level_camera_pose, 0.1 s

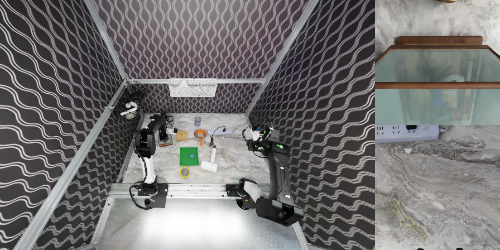R 410 658 363, 1 82 57, 100 -1 -1, 26. L -203 815 516, 0 100 0, 19 0 -98, 79. Camera 887, -1 78 63, 100 1 0
R602665341501582557600499499026 L449704379500600500519500402079

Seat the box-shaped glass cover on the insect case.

L449707379500600500520500402073
